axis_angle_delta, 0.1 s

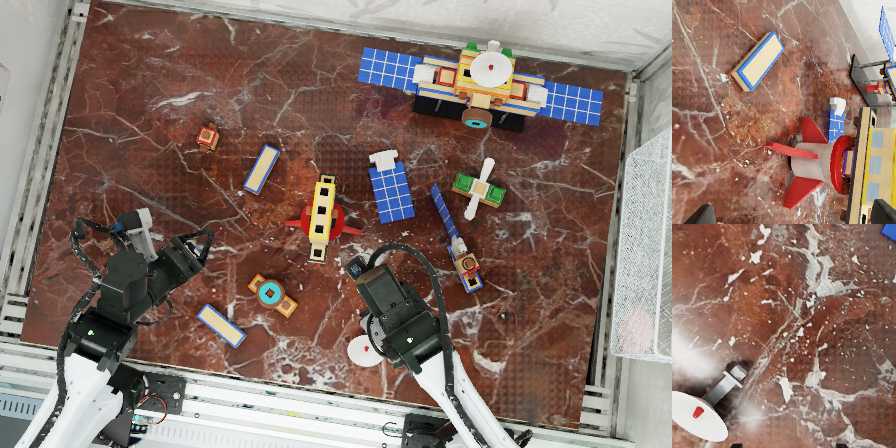R 213 -137 136, 26 11 -96, 74 -67 12, 41. L 269 198 161, 73 -41 -55, 28 -55 79, 69. Camera 126 -62 1361, 17 3 -98, 15 -99 0

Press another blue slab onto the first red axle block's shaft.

right position: -3.5 6.8 -0.1; rotation: 0.68 -0.58 0.45 14.0; gripper: 5.5
left position: 0.0 0.4 -0.1; rotation: 0.89 0.43 0.16 2.2; gripper: 7.0
